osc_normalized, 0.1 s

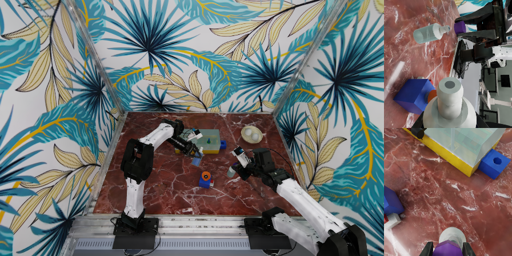R 252 -176 129, 52 46 -73, 64 -77 -2, 30. L 288 15 160, -41 -82 -41, -43 -22 87, 40. Camera -106 55 889, 62 -1 -78, 0 -100 1

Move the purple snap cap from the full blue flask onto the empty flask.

[0.000, 0.000, 0.000, -0.001, 0.004, 0.000, 0.59, 0.021, -0.015, 0.009, 0.045, 0.088, 0.049, 0.37]
